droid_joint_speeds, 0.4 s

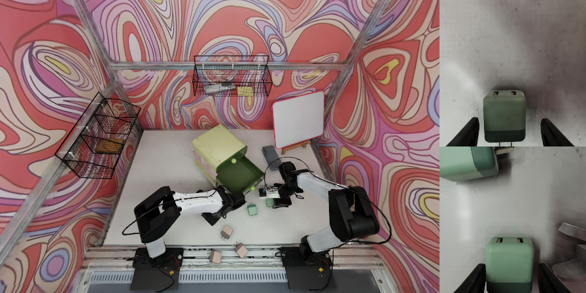R joints 9 89 46 -45 -15 -81, 234 -215 22, -1 28 -96, 100 2 -1, 49. L joints -61 101 61 -55 -19 -110, 177 86 32, 25 23 -94, 74 -67 3, 61. Camera -129 53 883, 64 0 -77, -1 -100 0

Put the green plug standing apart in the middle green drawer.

[0.00, 0.00, 0.00, 0.01, 0.00, 0.00, 0.48, 0.01, 0.00, 0.01, -0.01, 0.01, 0.00, 0.34]
